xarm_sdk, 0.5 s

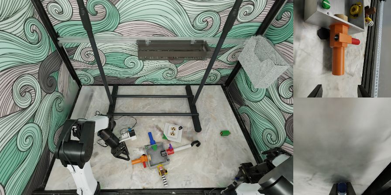R 87 -403 16, -3 26 -96, -99 -14 0, 9. L 192 166 57, -46 -64 -62, -68 -20 70, 45. Camera -52 74 844, 63 -1 -78, -1 -100 1
right.set_servo_cartesian([87.0, -402.5, 16.1, -179.8, 15.3, -82.1])
right.set_gripper_position(81)
left.set_servo_cartesian([191.9, 166.2, 56.9, 131.6, -20.2, -52.6])
left.set_gripper_position(395)

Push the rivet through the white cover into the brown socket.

right.set_servo_cartesian([92.2, -395.7, 53.4, -177.1, 14.2, -78.9])
right.set_gripper_position(0)
left.set_servo_cartesian([191.6, 166.2, 56.7, 131.5, -20.1, -52.6])
left.set_gripper_position(391)
